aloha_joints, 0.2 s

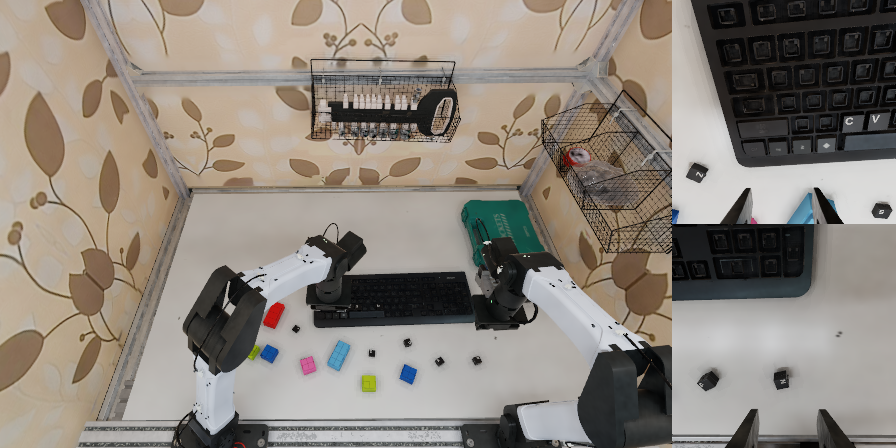R joints 6 80 57 -67 1 6, 221 -284 104, -1 0 -100, 0 -100 0, 36. L joints -39 111 82 -59 -2 -37, 286 78 68, 4 1 -100, -5 -100 -1, 36. Camera -123 52 905, 63 1 -78, 0 -100 -1
[-0.688, 1.936, 1.435, -1.036, -0.042, -0.641, 0.38, 0.104, 1.392, 0.993, -1.172, 0.009, 0.109, 0.38]

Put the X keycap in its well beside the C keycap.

[-0.643, 1.832, 1.285, -0.998, -0.032, -0.525, 0.38, 0.104, 1.392, 0.993, -1.172, 0.009, 0.109, 0.38]
